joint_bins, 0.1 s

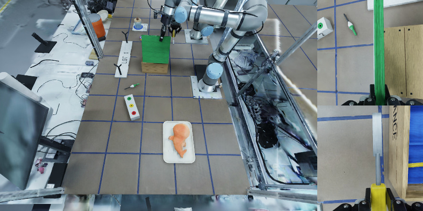R joints 106 -107 131 -115 -90 -72, 289 -151 160, 0 2 -100, 100 -3 0, 22. L joints -109 -81 -102 -79 108 -13, 422 180 343, 22 26 -94, -3 -96 -27, 13. Camera 455 1131 1014, -2 -48 -87, -100 -1 3

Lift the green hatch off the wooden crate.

131 129 130 126 127 131 1 130 129 127 128 128 130 0
